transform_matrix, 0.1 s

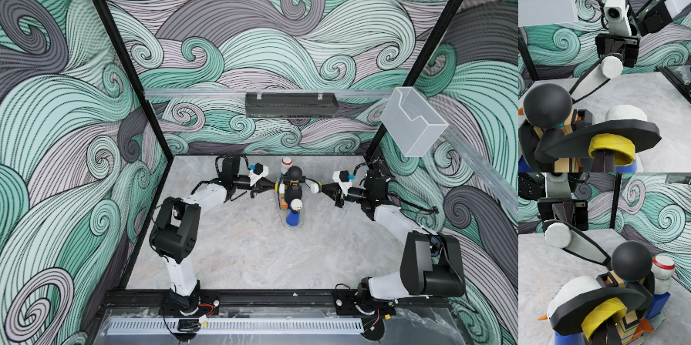R 350 -175 218, 39 91 -16, 92 -38 8, 0. L 356 5 220, -1 -99 -14, -100 2 -6, 0. Camera -138 68 869, 66 -1 -75, 0 -100 0
right matrix: -0.013 0.921 0.389 0.350 0.177 -0.381 0.908 -0.175 0.984 0.081 -0.158 0.218; gripper: 0.000
left matrix: -0.059 -0.998 -0.008 0.356 -0.143 0.016 -0.990 0.005 0.988 -0.057 -0.144 0.220; gripper: 0.000

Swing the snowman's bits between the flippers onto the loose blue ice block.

right matrix: 0.044 0.934 0.353 0.340 0.159 -0.356 0.921 -0.175 0.986 0.016 -0.164 0.194
left matrix: 0.012 -0.998 -0.062 0.340 -0.151 0.059 -0.987 0.001 0.988 0.021 -0.151 0.195
